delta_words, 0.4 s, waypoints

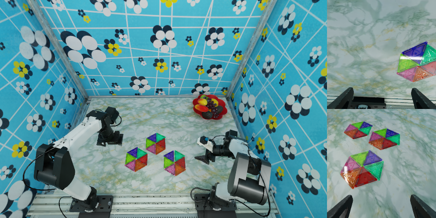R 191 792 353, -79 56 26, 32 1 95, 84. L -283 771 378, -1 100 -3, 100 1 4, 84. Camera 898, 0 77 64, 100 0 0

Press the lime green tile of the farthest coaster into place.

R left 1 tipaway 0 open 1 L left 34 up 1 near 10 tipaway 1 cw 2 open 1
